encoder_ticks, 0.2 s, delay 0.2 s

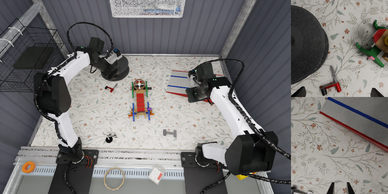R joints 9 67 57 -55 -3 -6, 268 -257 154, 41 11 -91, 25 -97 0, 16. L joints -12 108 93 -48 17 30, 437 161 149, 36 -37 -86, -72 -69 -1, 84. Camera -189 -47 818, 56 3 -83, 3 -100 -1
2145,2811,2698,1424,2017,1985,16,1909,3274,3104,1498,2239,2393,84

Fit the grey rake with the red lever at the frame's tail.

2145,2811,2698,1424,2017,1985,15,1886,3382,3182,1393,2104,2214,85
